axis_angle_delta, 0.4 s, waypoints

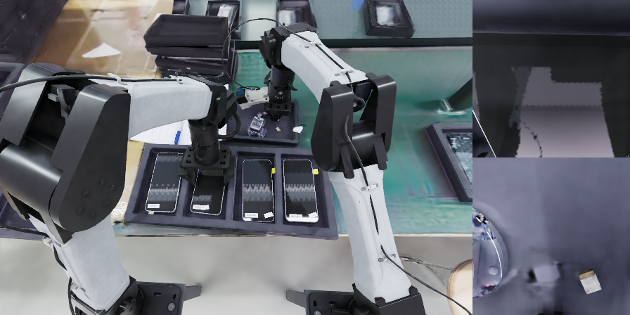R 482 -80 18, 0 0 -100, 100 -7 0, 7. L 269 93 22, -28 3 -96, 0 -100 -3, 80. Camera 50 2 551, 48 4 -88, 4 -100 -3

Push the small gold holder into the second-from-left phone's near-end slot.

right position: -0.5 0.0 -0.5; rotation: -0.22 0.90 0.38 1.6; gripper: 0.0
left position: 2.2 -0.2 0.2; rotation: -0.54 -0.55 -0.64 1.4; gripper: 8.0
